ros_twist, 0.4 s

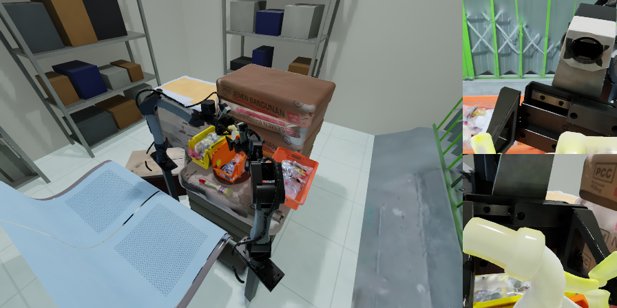R 261 19 271, 20 98 6, 98 -20 8, 92. L 264 26 292, 11 -99 2, -99 -11 6, 75. Camera -290 -566 841, 50 56 -66, 74 -67 0

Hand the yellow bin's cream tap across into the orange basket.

right_twist: {linear: {x: 0.001, y: 0.000, z: 0.000}, angular: {x: -0.01, y: 0.00, z: 0.00}}
right_gripper: {position: 0.093}
left_twist: {linear: {x: 0.000, y: 0.000, z: -0.001}, angular: {x: 0.00, y: 0.00, z: -0.01}}
left_gripper: {position: 0.034}
